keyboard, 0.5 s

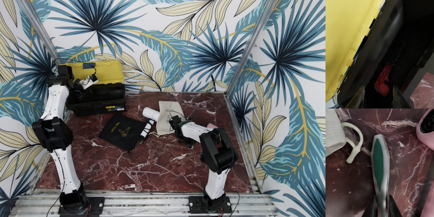R 193 865 443, 46 85 24, 88 -41 -25, 15. L -428 690 678, 18 78 60, 61 39 -69, 40. Camera 886, 2 78 62, 100 -2 0

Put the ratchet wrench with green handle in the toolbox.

R> r60 w2 x15
